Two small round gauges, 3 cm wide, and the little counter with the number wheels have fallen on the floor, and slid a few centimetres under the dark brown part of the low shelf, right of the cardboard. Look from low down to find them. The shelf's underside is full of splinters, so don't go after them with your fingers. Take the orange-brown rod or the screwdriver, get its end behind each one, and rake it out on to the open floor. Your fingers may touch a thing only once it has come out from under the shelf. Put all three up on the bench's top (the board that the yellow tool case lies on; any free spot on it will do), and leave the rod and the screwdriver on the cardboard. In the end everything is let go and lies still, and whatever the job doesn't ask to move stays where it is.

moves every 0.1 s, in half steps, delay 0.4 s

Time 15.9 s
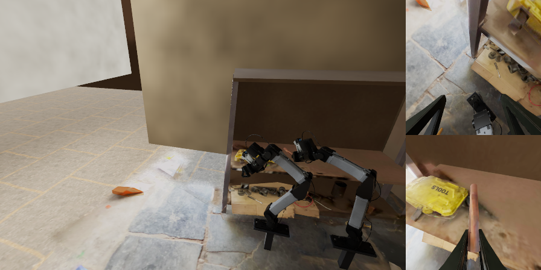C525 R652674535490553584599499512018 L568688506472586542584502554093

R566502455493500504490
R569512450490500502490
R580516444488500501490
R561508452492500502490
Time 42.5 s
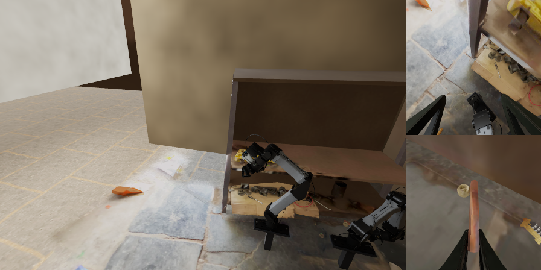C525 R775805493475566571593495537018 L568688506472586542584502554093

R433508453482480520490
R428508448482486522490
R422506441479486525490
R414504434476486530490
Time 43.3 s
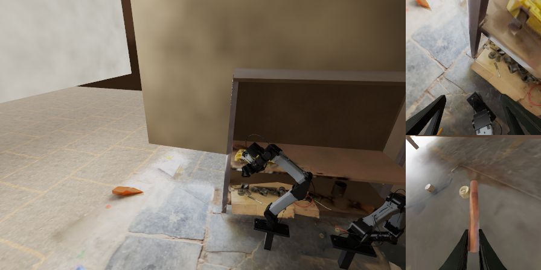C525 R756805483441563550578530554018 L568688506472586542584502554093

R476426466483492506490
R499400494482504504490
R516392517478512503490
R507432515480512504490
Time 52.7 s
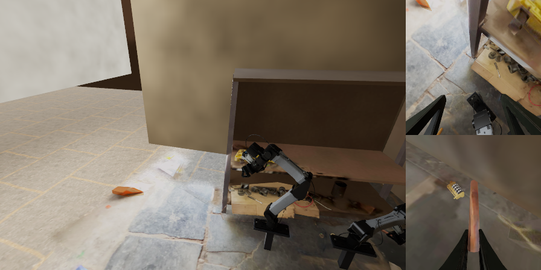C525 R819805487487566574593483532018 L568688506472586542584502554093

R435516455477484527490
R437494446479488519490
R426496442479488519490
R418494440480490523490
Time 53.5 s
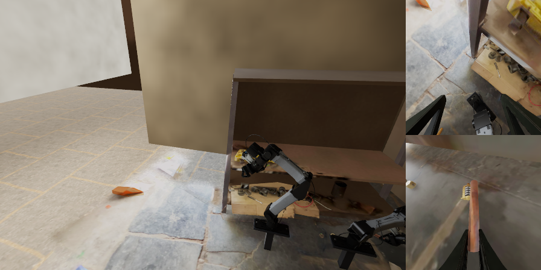C525 R798804479454566559588524541018 L568688506472586542584502554093

R439500452483492518490
R428500450482492520490
R439500456483492518490
R458466468486494513490
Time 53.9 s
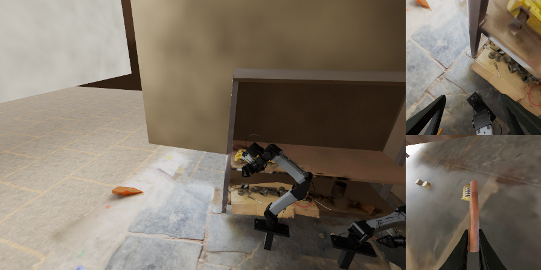C525 R789804474447565554584535541018 L568688506472586542584502554093

R475432479490496508490
R481406498484504512490
R489400515481512514490
R484438512481510516490
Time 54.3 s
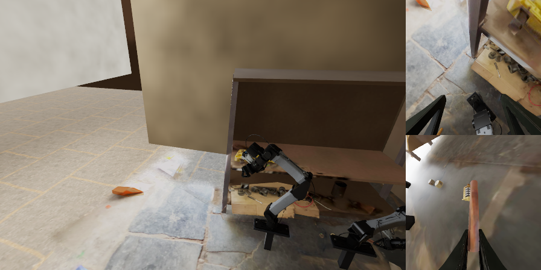C525 R781804470440563550580544541018 L568688506472586542584502554093

R475478505487506515490
R469506498491502514490
R472508494492500512490
R478506494495498507490
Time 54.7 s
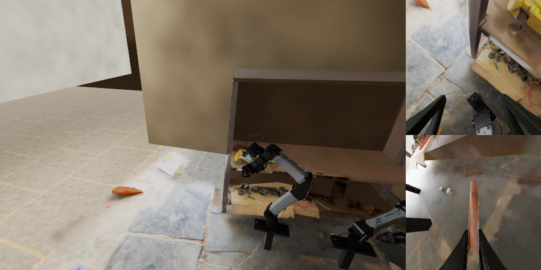C525 R781790470440564548580549535018 L568688506472586542584502554093

R481506496495496507490
R481506496497496507490
R483506496497496505490
R483506496497496505490
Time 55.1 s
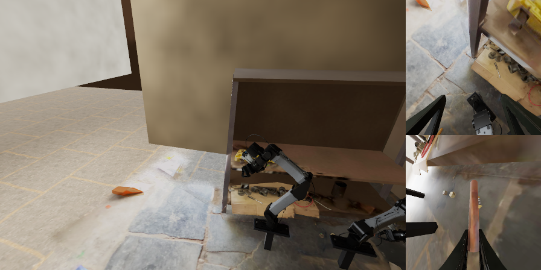C525 R779788471439563548579553530018 L568688506472586542584502554093

R483506496497496505490
R483506496497496505490
R483506496497496505490
R485504495497496505490
R489504496
R493504495
R493504495
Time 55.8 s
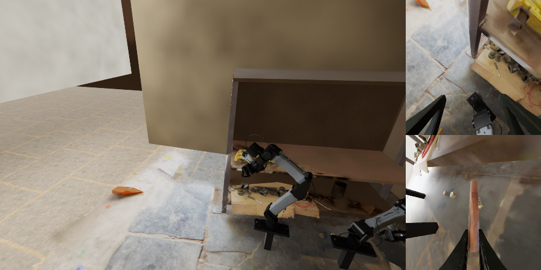C525 R779788471438563547579554530018 L568688506472586542584502554093

R493504495
R493504495
R493504495
R493504495
R493504495
R493502497
R496502499
R496502499
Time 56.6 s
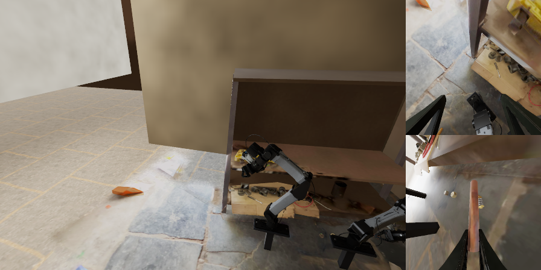C525 R778789471438563547578555530018 L568688506472586542584502554093

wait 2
R463474510505492497490
R427446520511484494490
R409422532516478488490
R417410540520476479490
R427426542521480481490
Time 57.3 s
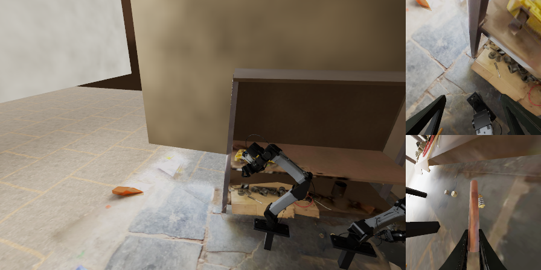C525 R776789471437562546577556530018 L568688506472586542584502554093

R433440543519486486490
R439452542518490488490
R464464532514494491490
R465466538515496493490
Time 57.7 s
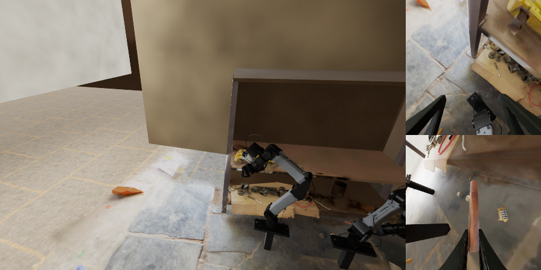C525 R759778474433563540574553542018 L568688506472586542584502554093

R458470544517496492490
R441464551517494492490
R462468543513498495490
R461470545512500497490
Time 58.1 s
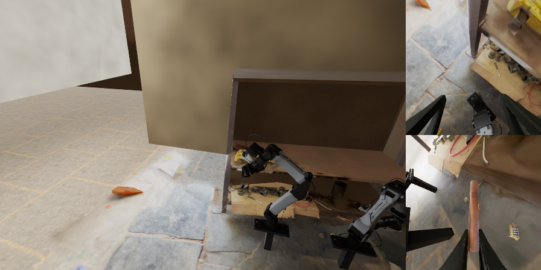C525 R749772479433564537572546551018 L568688506472586542584502554093

R453474549514498497490
R436468555514496499490
R456470544513500501490
R456474544513500501490
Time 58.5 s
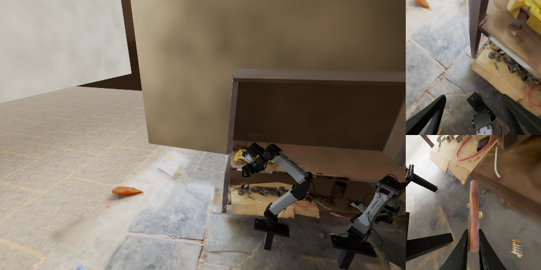C525 R740768485433565536570540559018 L568688506472586542584502554093

R449478550515498501490
R432474555515496501490
R452474543511500504490
R452474541509502506490
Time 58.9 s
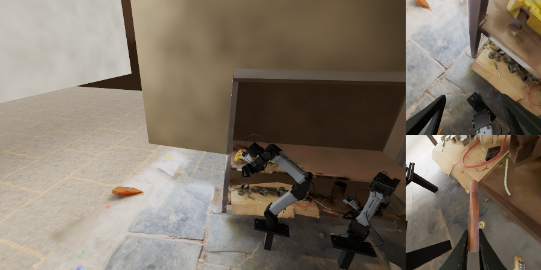C525 R731766491433565535568535565018 L568688506472586542584502554093

R445480547511498506490
R430480554511494506490
R447478540508500509490
R447480538506500509490
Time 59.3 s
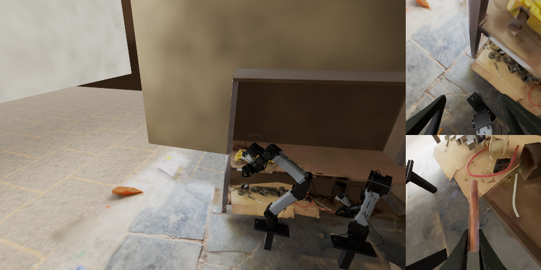C525 R722765497432565534564530571018 L568688506472586542584502554093

R442482543509498506490
R427484548509494506490
R446482532504498509490
R443482529502500510490
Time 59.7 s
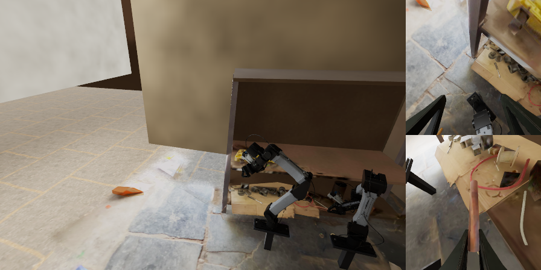C525 R712764504432565533560525576018 L568688506472586542584502554093

R438484536508498509490
R423484541509494506490
R444486526502498510490
R444488524500498508490
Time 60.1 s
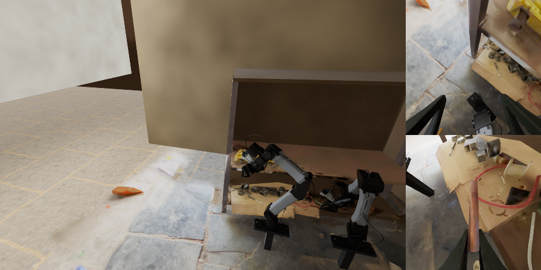C525 R703765510431565533556519580018 L568688506472586542584502554093

R439490531503498505490
R424492535505494505490
R447500521
R449506519497502503490
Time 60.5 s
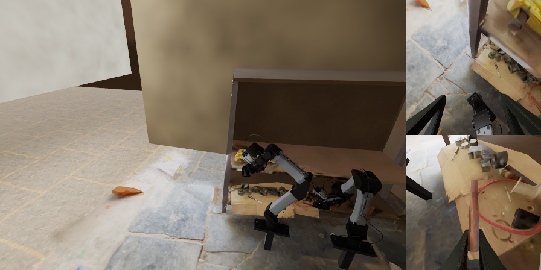C525 R692764516429563533552514584018 L568688506472586542584502554093

R442506527500502502490
R426506528502498502490
R450510517
R449508521498502502490
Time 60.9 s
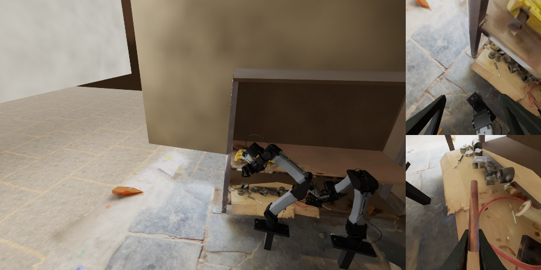C525 R682762521427560534548509587018 L568688506472586542584502554093

R442500533507502503490
R424500537507500503490
R447500532
R457514536502506502490
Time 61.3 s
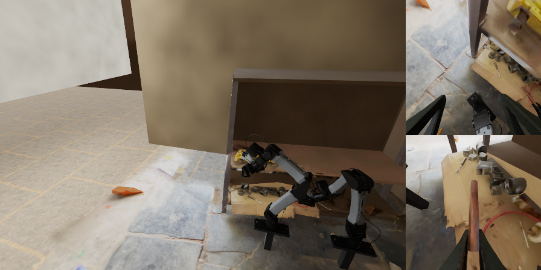C525 R671763524426559533545506589018 L568688506472586542584502554093

R457526540506506501490
R466524532
R486532519498504498490
R500530520500506498490
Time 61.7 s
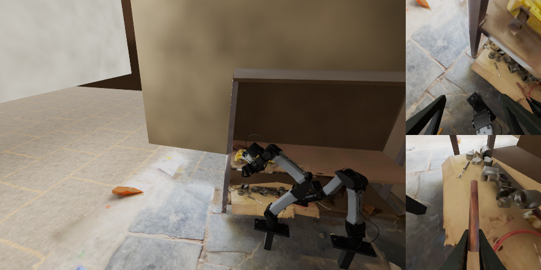C525 R660764526425557534543503590018 L568688506472586542584502554093

R501536516
R501534514498504498490
R500520510
R500516510500502500490
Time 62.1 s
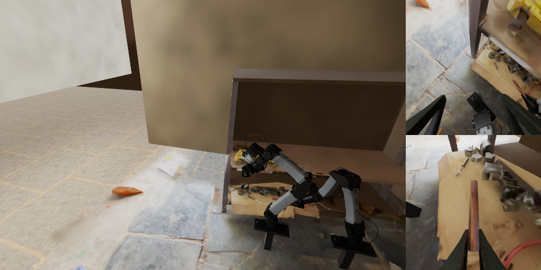C525 R656770528426558534543502590018 L568688506472586542584502554093

R498520511
R500520508498502500523
R501518506496502499523
R503520503496502499517
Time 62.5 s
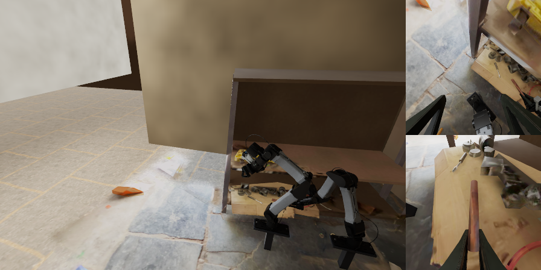C525 R656774528427558535544502590018 L568688506472586542584502554093

R503518505495504497500
R503520505495504497500
R505520505495504497500
R501502512500502500500
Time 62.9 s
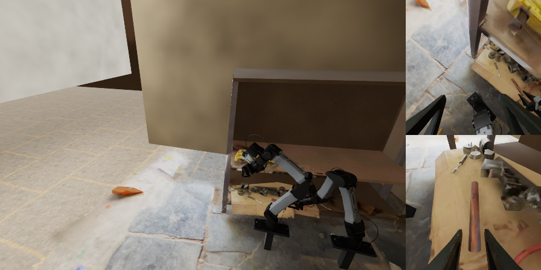C525 R655774529426557535543501590039 L568688506472586542584502554093

R496486517504502501500
R496486517
R496488517
R496488517
R496488517
R496488517
R496488517
R497488517
R499490513
R500492508
R499494506
R499494506
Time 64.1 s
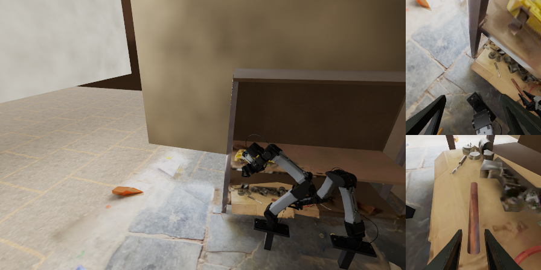C525 R655773530426556536544500590039 L568688506472586542584502554093

R499494504
R499494504
R501496504
R499494504
R499494504
R499494504
R499494504
R499494504
R501496504
R500496502
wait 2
R500470500
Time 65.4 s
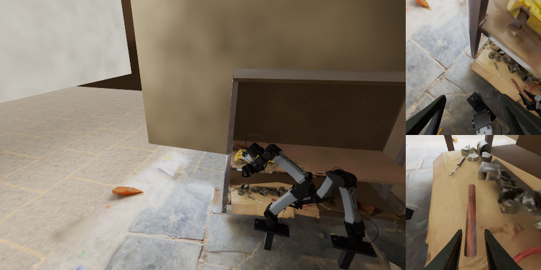C525 R655773531426556537544500590039 L568688506472586542584502554093

R502442500
R509432496500510500500
R517438494498520498500
R532472477487534495500
R542502458476542491500
R547516453473546489500
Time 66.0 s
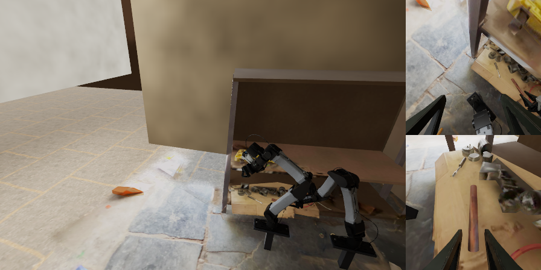C525 R655769530426557536545502589039 L568688506472586542584502554093

R550516457474550491500
R552518458476552491500
R554520458476554491500
R556524457476554491505
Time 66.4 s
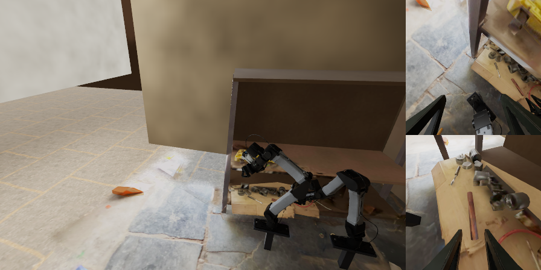C525 R659760527433560544557504582039 L568688506472586542584502554093

R558524457478554490505
R560526456478556490500
R560526456480556492500
R561528458482558492500
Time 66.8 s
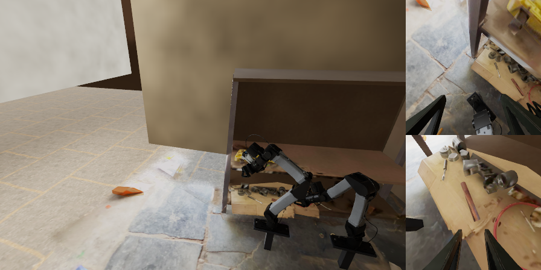C525 R665760521447568551575509566040 L568688506472586542584502554093

R562528456482558492500
R562530454482558492505
R562530456484558491505
R562532456486558491500
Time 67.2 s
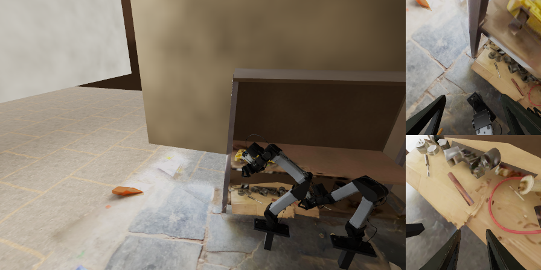C525 R671762514462575554589512545044 L568688506472586542584502554093

R564536456488558490500
R565540458490560490500
R565542458490560490500
R565546460492560490505
